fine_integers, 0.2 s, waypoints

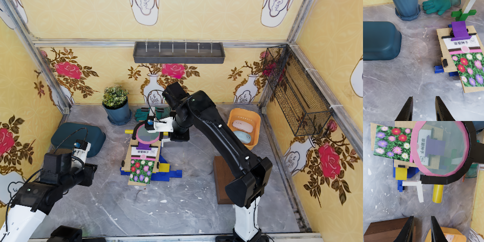R 327 -49 278, 26 26 -93, 96 3 28, 22. L 237 257 202, 69 -14 -71, -20 -98 0, 29. Camera -133 -62 902, 64 -2 -76, -2 -100 1
32667,-4933,27827,20990,22446,5907,2199,23699,25672,20190,28209,-2852,11684,2935

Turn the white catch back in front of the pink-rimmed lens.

32786,-4645,26891,21097,22713,5535,2148,23693,25669,20184,28215,-2871,11655,3018
